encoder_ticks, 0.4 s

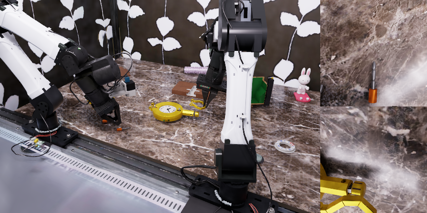R joints 26 112 84 -60 -11 12, 320 -112 70, -6 20 -98, 24 -95 -21, 5. L joints -69 59 27 -34 -15 -32, 114 116 51, 36 -26 -90, -56 -83 1, 24. Camera -500 -400 527, 76 44 -48, 49 -87 -1
2341,3319,3007,1363,1918,2179,5,1259,2716,2356,1656,1874,1680,24

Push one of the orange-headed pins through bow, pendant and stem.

2341,3319,3007,1363,1918,2179,0,1275,2752,2311,1735,1888,1702,24
